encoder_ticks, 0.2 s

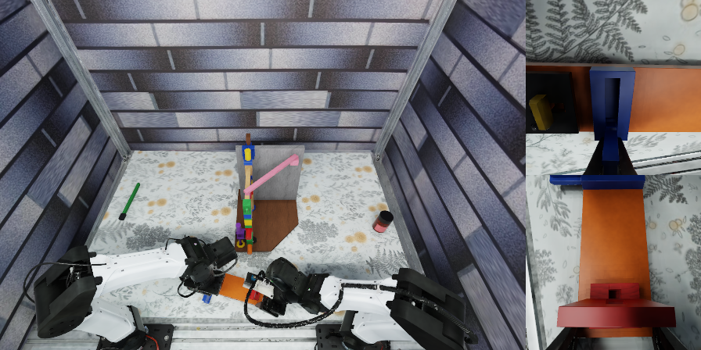R joints 61 71 20 -2 -7 -11, 115 -51 14, 17 58 -80, 96 -27 1, 66. L joints -57 85 48 -52 0 -42, 127 110 34, -1 -1 -100, -26 -97 1, 10. Camera -122 -53 875, 64 0 -77, 0 -100 0
2747,2860,2270,2030,1972,1922,66,1404,3020,2599,1451,2052,1575,10

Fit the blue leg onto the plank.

2746,2870,2257,1987,1963,1913,25,1425,3049,2631,1465,2038,1602,0
